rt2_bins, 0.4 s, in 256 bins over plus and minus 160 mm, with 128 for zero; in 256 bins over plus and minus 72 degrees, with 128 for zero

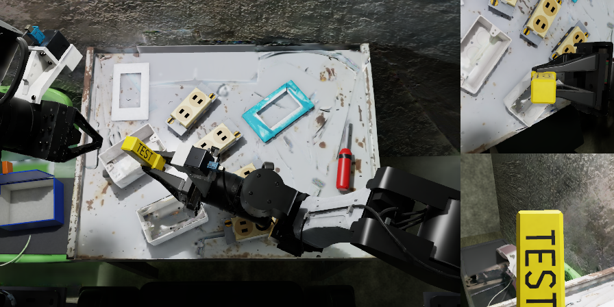R 221 137 785, 34 94 8, 94 -34 -5, 23. L 214 205 910, 13 -48 -87, -29 -86 43, 38. Camera -1 -8 1504, 31 4 -95, 1 -100 -3

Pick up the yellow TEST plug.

0 128 128 128 128 129 129 222 128 127 128 128 128 128 149
